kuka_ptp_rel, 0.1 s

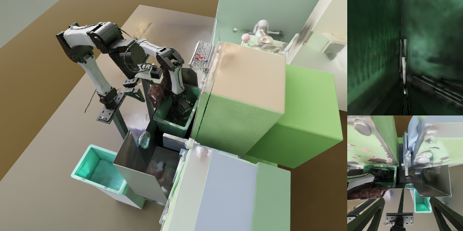R joints -14 77 99 -84 -5 -13, 276 -261 605, 47 -1 -88, -1 -100 1, 92. L joints -30 163 86 -31 -21 -35, 298 111 47, -7 47 -88, 0 -88 -47, 6. Camera 534 -695 1200, -17 50 -85, 95 31 -1

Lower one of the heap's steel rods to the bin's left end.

L: PTP_REL {A1 -0.08, A2 0.50, A3 0.50, A4 -0.23, A5 -0.07, A6 -0.02}
L: GRIP(0.0)
